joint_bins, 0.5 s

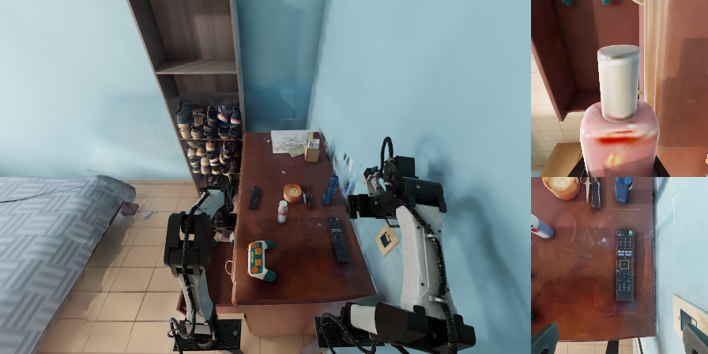R joints -14 77 98 -85 -7 -10, 270 -274 305, 45 1 -89, -3 -100 -2, 94. L joints -4 110 81 -62 0 1, 345 205 57, -3 1 -100, -8 -100 0, 39. Camera -96 43 839, 70 -1 -72, -2 -100 0

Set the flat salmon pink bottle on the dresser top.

128 128 128 128 128 128 255 101 147 167 116 128 94 76
